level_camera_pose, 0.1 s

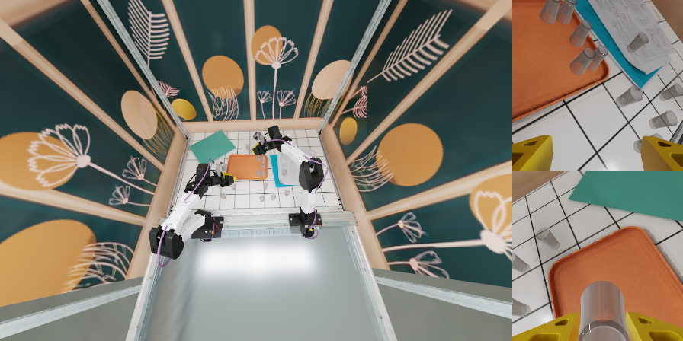R -28 745 577, -83 53 14, 34 30 89, 25. L -162 764 391, 74 49 46, 67 -51 -54, 51. Camera 946, -2 87 49, 100 2 0
R493686394417553514534530589025 L459691348574549546567449446051

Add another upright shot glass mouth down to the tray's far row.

R493695397433573512533515593011 L455699344558566548579470446052
